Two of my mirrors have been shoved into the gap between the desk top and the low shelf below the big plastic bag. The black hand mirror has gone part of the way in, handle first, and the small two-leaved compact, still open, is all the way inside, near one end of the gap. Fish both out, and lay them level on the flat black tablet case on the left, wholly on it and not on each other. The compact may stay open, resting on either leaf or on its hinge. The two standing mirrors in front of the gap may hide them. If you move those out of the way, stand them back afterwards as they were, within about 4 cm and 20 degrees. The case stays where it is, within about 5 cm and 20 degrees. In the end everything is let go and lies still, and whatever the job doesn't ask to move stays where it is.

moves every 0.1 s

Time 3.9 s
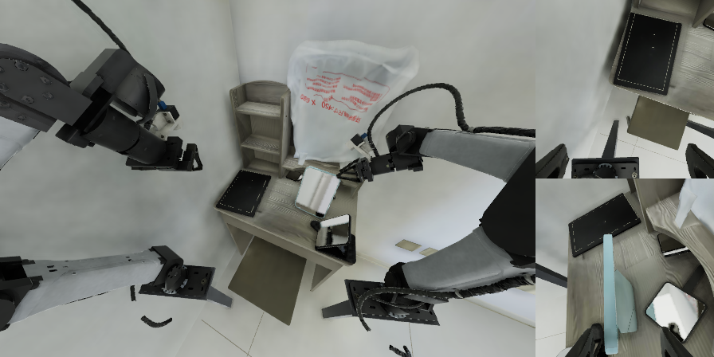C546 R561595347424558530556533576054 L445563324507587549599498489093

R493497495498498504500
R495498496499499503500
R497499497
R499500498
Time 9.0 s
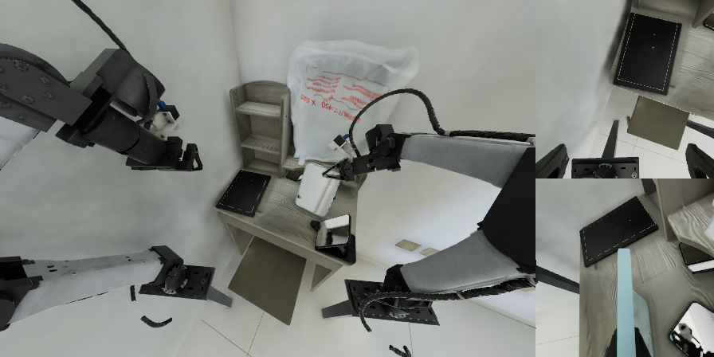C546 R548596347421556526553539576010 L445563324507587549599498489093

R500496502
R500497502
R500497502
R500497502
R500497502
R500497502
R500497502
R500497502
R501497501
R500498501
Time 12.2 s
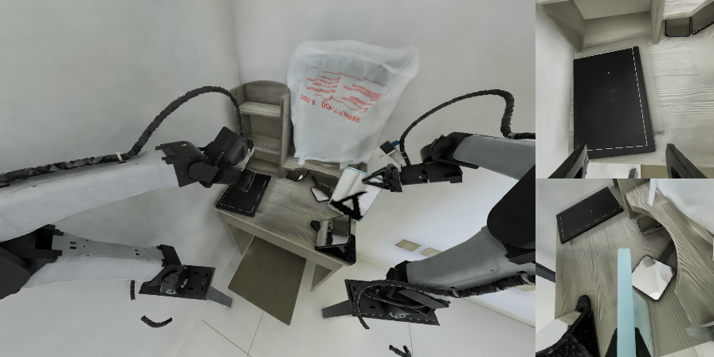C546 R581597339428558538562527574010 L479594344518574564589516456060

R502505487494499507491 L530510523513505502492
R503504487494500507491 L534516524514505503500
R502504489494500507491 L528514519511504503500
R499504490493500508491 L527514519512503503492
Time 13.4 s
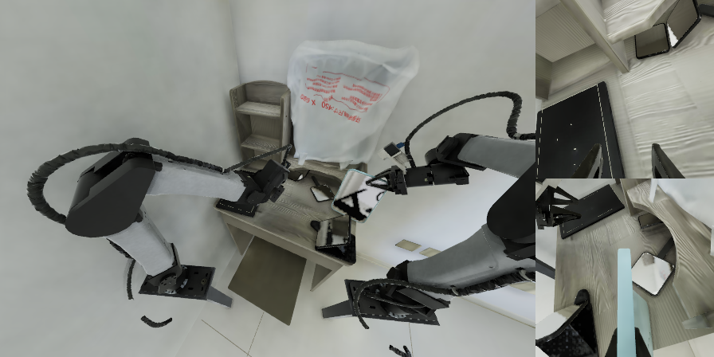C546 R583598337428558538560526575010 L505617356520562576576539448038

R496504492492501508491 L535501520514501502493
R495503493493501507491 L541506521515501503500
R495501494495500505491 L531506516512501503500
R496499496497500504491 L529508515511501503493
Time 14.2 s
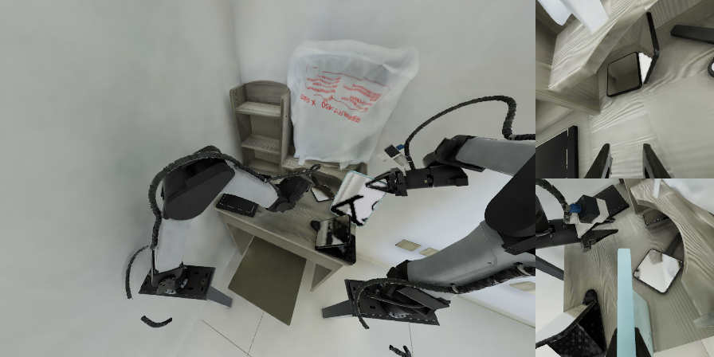C546 R582598336425556535559533573010 L524628364519551584569554451026

R498500498 L520504514508499502500
R498500498 L521503516507499501500
R498499498 L519505513506499501500
R498499498 L515505510505499501500
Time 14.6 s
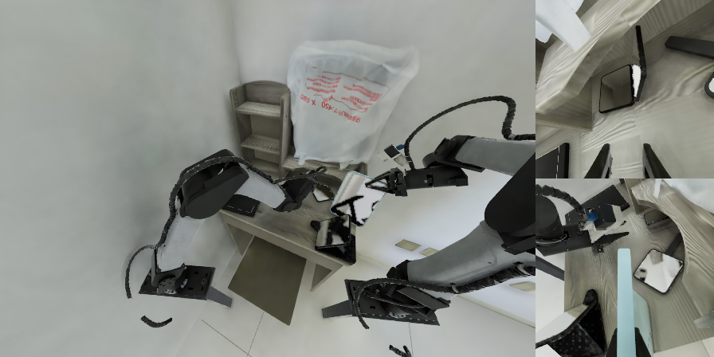C546 R582599336425556535559534573010 L530631367519548586567557453026

R498499498 L512504508504499501500
L510503507504499500500
L509502507503499500500
L509502507503499500500
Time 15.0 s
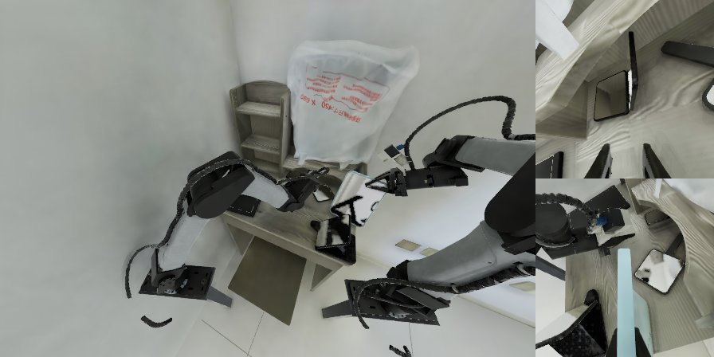C546 R582598335424555535559534573010 L533632369519547586567558454026

L509503508503498500500
L507504508
L504504506
L502503504
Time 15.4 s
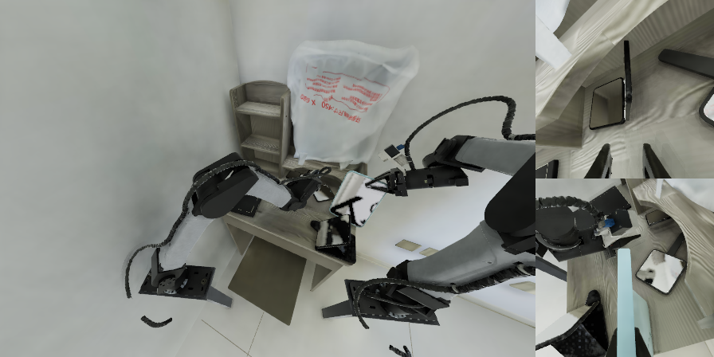C546 R582598335424555535559535573010 L535633370520546587567558454026

L500502503
L500502503
L500502503
L500502503
L500502503
L500502503
L500502503
L500502502
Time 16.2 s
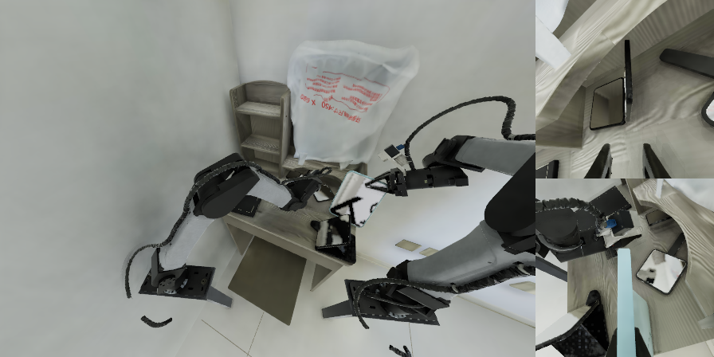C546 R581598335424555535559535573010 L535633371519546587567558455026

hold
hold
L502498501
L502498500
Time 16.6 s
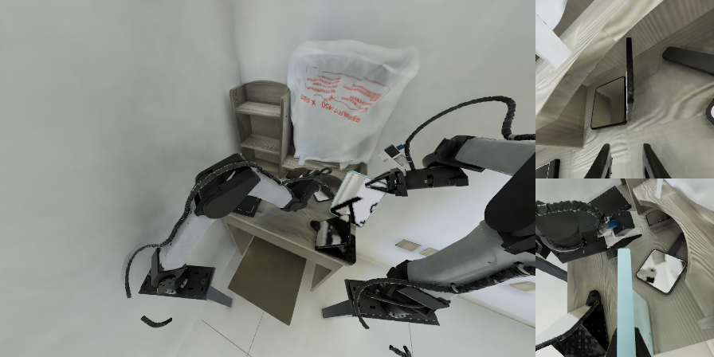C546 R582598335424555535559535573010 L534633371517545588567559456026

L502499500
hold
hold
L502501501500502500500
L503501503
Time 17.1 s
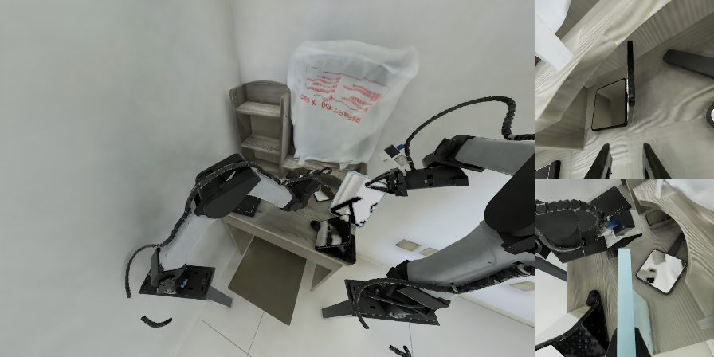C546 R582598335424555535559535573010 L535633371517544588568560457026

L505502508500503499500
L507503513499504499500
L510504516499505499500
L510504519499505499500
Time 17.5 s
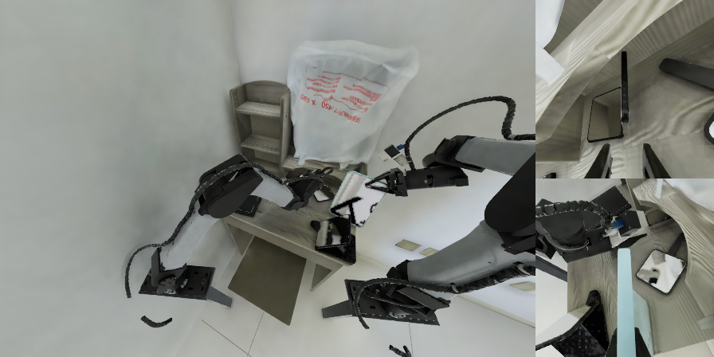C546 R582598335424555535559535573010 L538633374520543588567560456026

L510504518499504499500
L510504516499503499500
L509503511498503499500
L506503508498503500500
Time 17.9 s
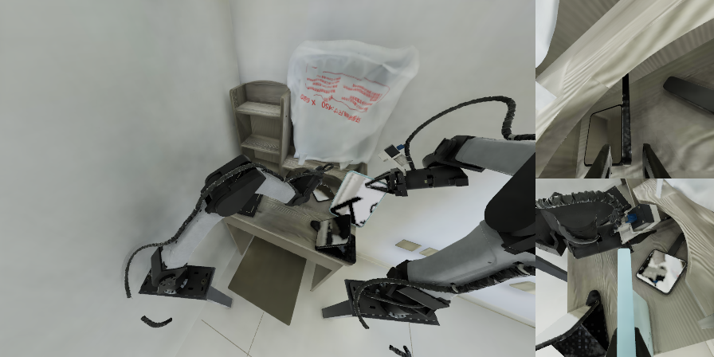C546 R582598335424555535559535573010 L541633379521542588567559456026

L502504505497503501500
L499506503497502501500
L498508501497502502474
L498508501497502502474
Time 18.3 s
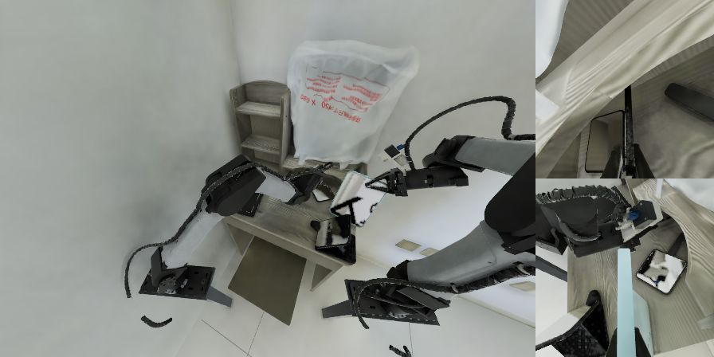C546 R582598335424555535559535573010 L541633380522542588567559455007

L498508500497502502490
L498507500497502501500
L498507501497502501500
L498507501497502501500
L497506498497502501496
L496505496497502501496
L492504489497502501496
L488502482497502501496
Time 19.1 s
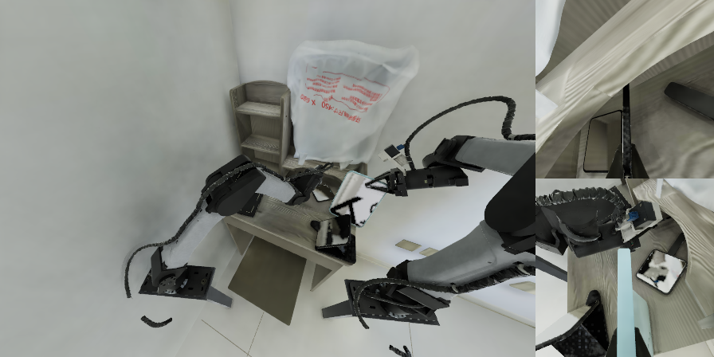C546 R582598335424555535559535573010 L541633380522541588567559455004

L482501471496502501496
L478500465496501502496
L476496459496502501496
L475493458497502501496
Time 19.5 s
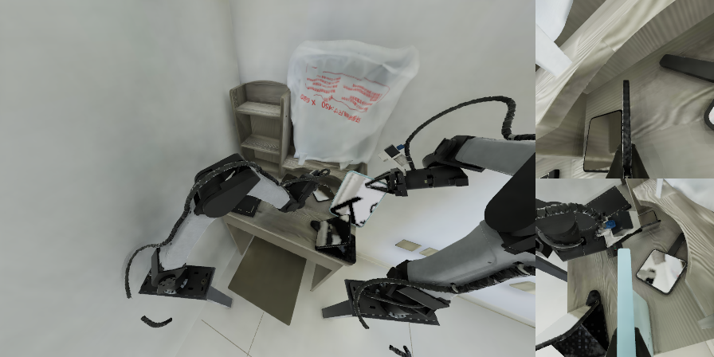C546 R582598335424555535559535573010 L534633370522543588565560454004

L478491464497502500496
L478487474
L479484482
L479481486499499497496
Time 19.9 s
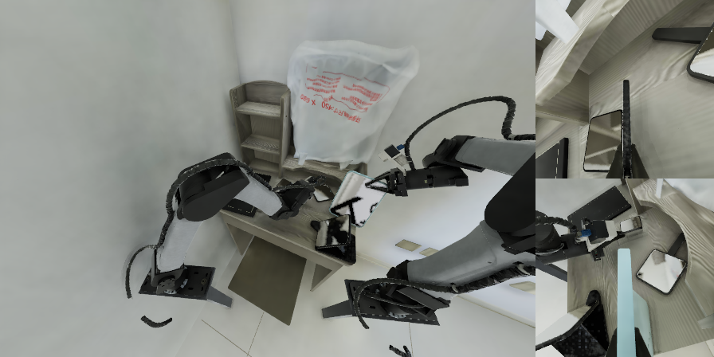C546 R582598335424555535559535573010 L528632362522545586563561452004

L483479489500499496496
L487479490501499496496
L489481491501499496496
L490482493501499496496
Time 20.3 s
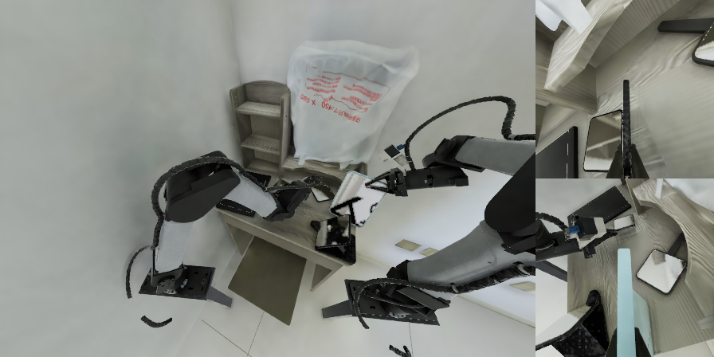C546 R582598335424555535559535573010 L524630360522546586563561451005

L490482495501498496496
L490481497501498496496
L489481497501498496496
L489482497501498496496
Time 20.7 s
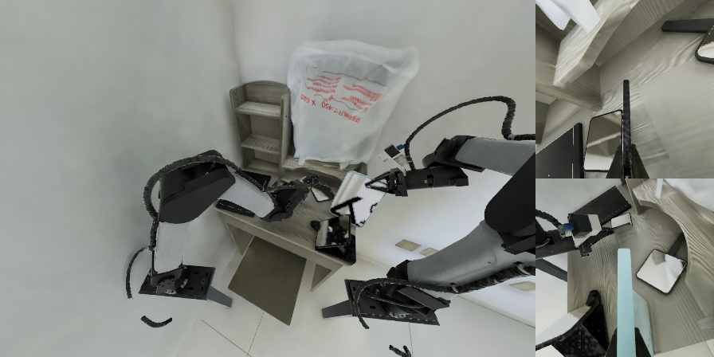C546 R582598335424555535559535573010 L522628359522545586563561452005

L490485498500498497496
L492486499500498497496
L493488499500499497496
L494488499500499497496
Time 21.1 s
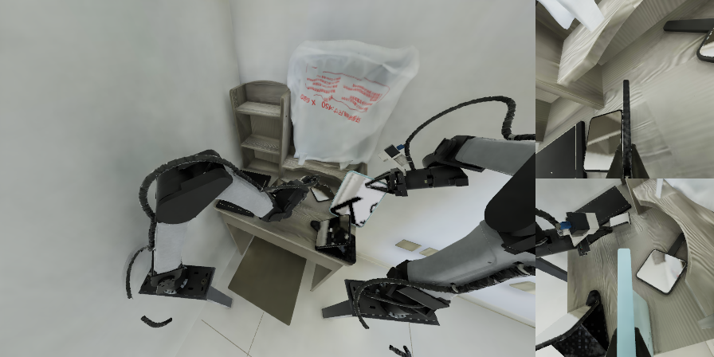C546 R582598335424555535559535573010 L522628359522545586564560452005

L494488499500499497496
L494488499500499497496
L494487499500499497496
L495488499500499497496
L496489499500499497496
L497493499
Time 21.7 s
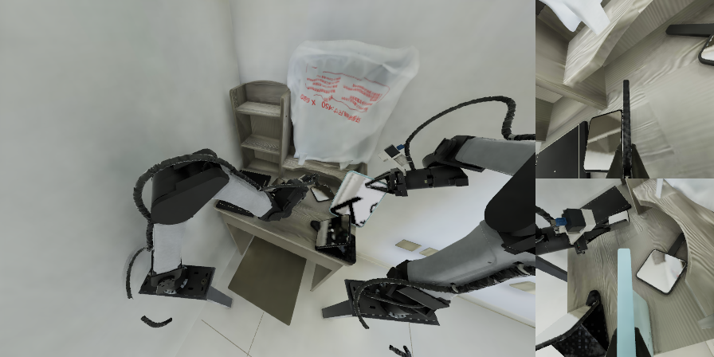C546 R582598335424555535559535573010 L521626358522545587565560453005

L497495499
L497495499
L497494499
L496494499
L496494499
L497494499
L497494499
L497494499
L496494499
L496494500
L497495499
L497496499
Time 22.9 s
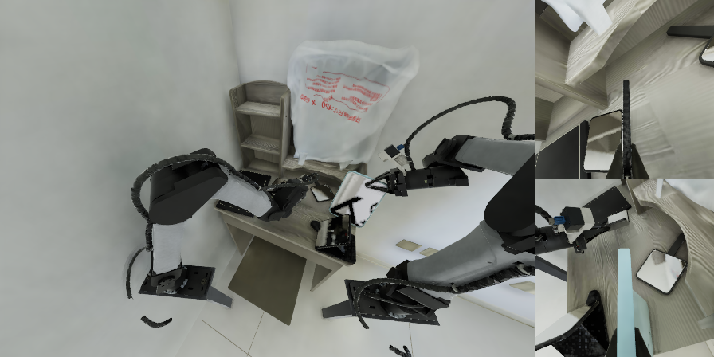C546 R582598335424555535559535573010 L521625358522545587565559453005

L497497499
L497497499
L497497499
L491496502500499499496
L484495505500498499496
L472492510501496498496
L464489516502495496496
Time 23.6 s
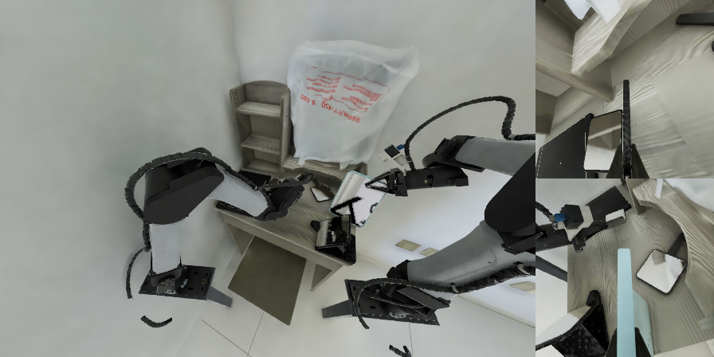C546 R582598335424555535559535573010 L515626359519545587566560454005

L468488516502496496496
L469489516502496495496
L471489516502497495496
L468491516502497495496
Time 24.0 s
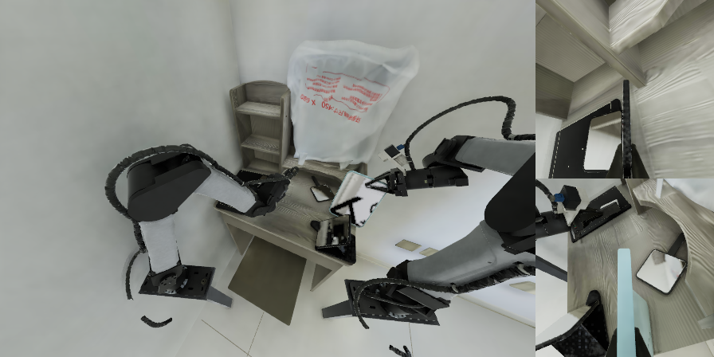C546 R582598335424555535559535573010 L503624365513544589571559460005

L465493518502497495496
L465493518502497495496
L467494517503498495496
L470497516503499495496
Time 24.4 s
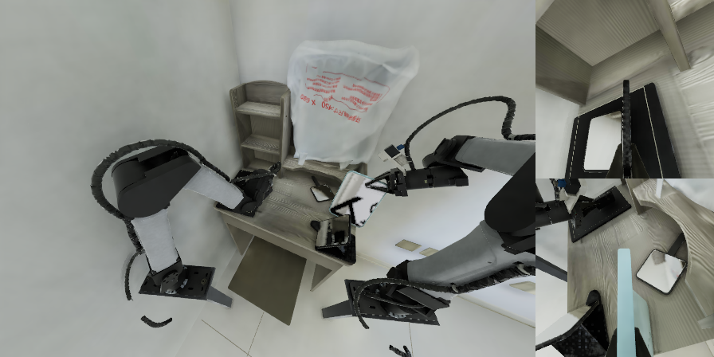C546 R582598335424555535559535573010 L489625371507544590575557466005

L476499514503500495496
L481500512503501495496
L492497508503502496496
L498502505503503497496
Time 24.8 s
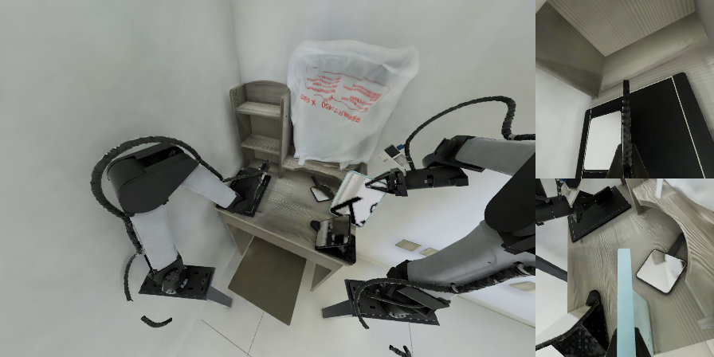C546 R582598335424555535559535573010 L482626374505543590577556469005

L501506504502503497496
L499512503501502498496
L498515502
L499515501
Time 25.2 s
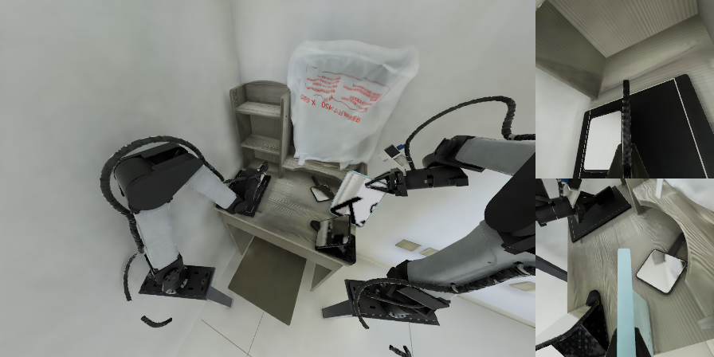C546 R582598335424555535559535573010 L481627375506541591578555470005

L501513500
L501514500
L500514500
L500513500
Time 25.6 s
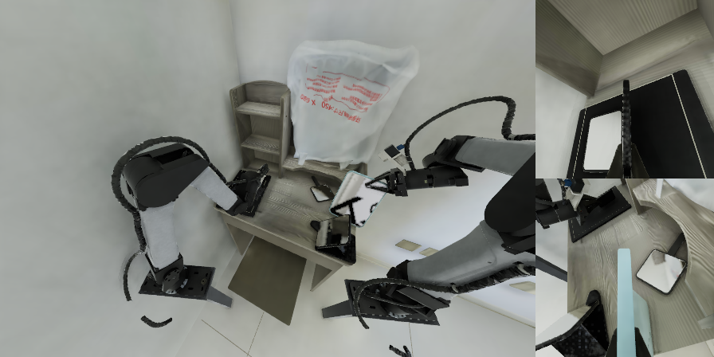C546 R582598335424555535559535573010 L481629375506541591578555470005

L501512500
L500510499
L500510499
L500509498
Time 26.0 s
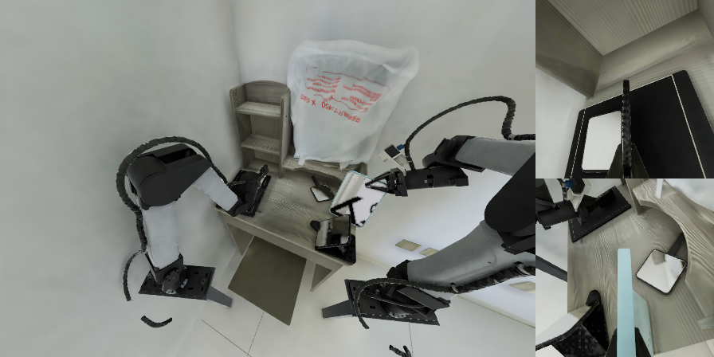C546 R582598335424555535559535573010 L482630375506540592579555471005

L500509498
L500509499
L500509499
L500509498499503500496
L500509499499503500496
L500509499
L500509499498502501496
L500510498498502501496
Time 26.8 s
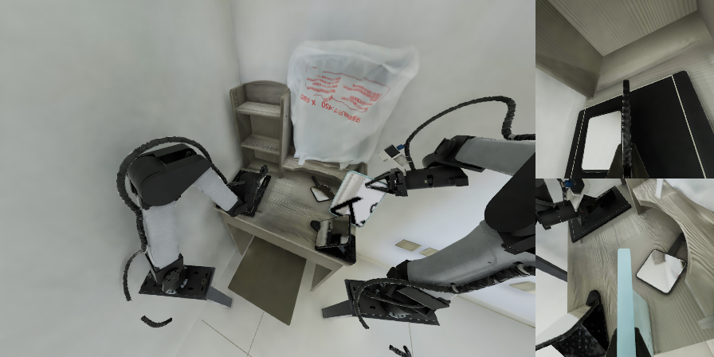C546 R582598335424555535559535573010 L482630375507539592579554471005

L500510498498502501496
L500510498498502501496
L500509498498502501496
L500510499498502501496
L500509498498502501496
L500509498498502501496
L500509498498502501496
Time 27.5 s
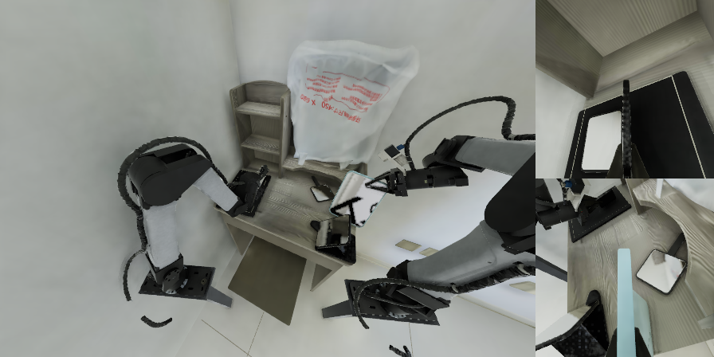C546 R582598335424555535559535573010 L482630375507539592579554471005

L500509498498502501496
L500509498498502501496
L500509498498502501496
L500509498498502501496
L499509498498502501496
L499509498497501501496
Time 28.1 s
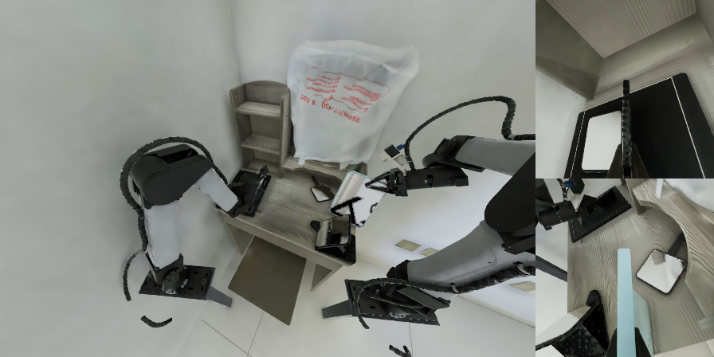C546 R582598335424555535559535573010 L482630376507538592579554471005

L498509497497501502496
L498509497497501502496
L498509497497501502496
L498508498497501502514
L497508498497501502506
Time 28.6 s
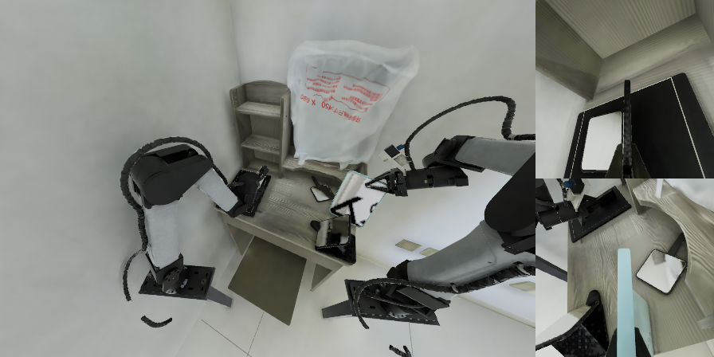C546 R582598335424555535559535573010 L482630376508538592579554470010

L495506498497501502525
L493501498497501502517
L493495493498502501522
L494488487499504501511
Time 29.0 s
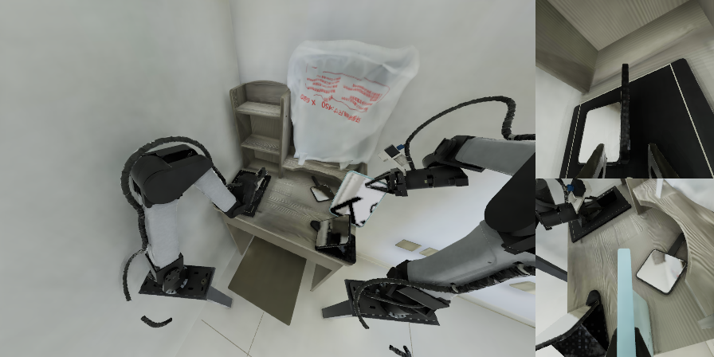C546 R582598335424555535559535573010 L480633374509542590577555467037

L498480480500507500507
L503473477501509499500
L516476479498512497505
L526482481495514497505
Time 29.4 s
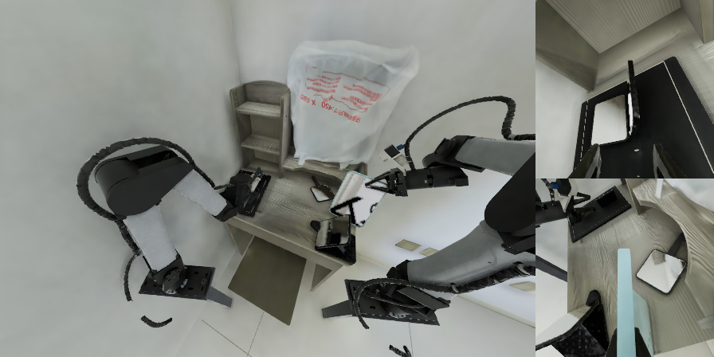C546 R582598335424555535559535573010 L479627368516542589575553461044

L540492485491516497509
L547497489488517497507
L543496494489514496500
L544496495488514495508
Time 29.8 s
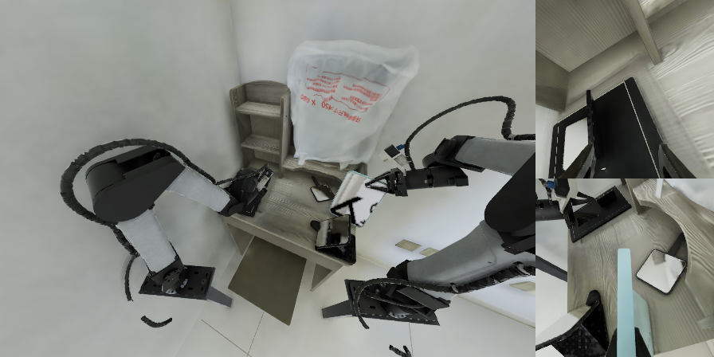C546 R582598335424555535559535573010 L491626366530549582570547446053

L545501492487515495508
L542503492487514496500
L545505491486515496507
L547505490485515496507
